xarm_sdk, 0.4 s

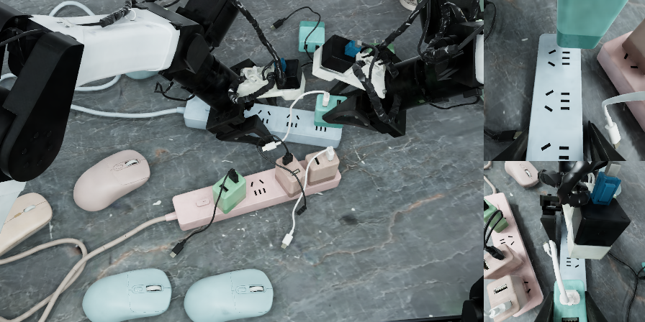R 313 -171 98, 24 69 -68, 97 -23 11, 25. L 346 -91 14, -18 -66 -73, -97 25 1, 56. Camera -119 -12 724, 50 -4 -87, -9 -100 0
right.set_servo_cartesian([312.6, -171.3, 97.9, 171.0, -46.4, 83.0])
right.set_gripper_position(238)
left.set_servo_cartesian([346.1, -91.4, 14.0, 179.0, -43.2, -103.5])
left.set_gripper_position(522)

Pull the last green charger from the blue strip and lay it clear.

right.set_servo_cartesian([315.4, -220.5, 94.0, 140.3, -38.1, 103.5])
right.set_gripper_position(0)
left.set_servo_cartesian([351.0, -77.6, 59.5, 179.6, -45.2, -104.5])
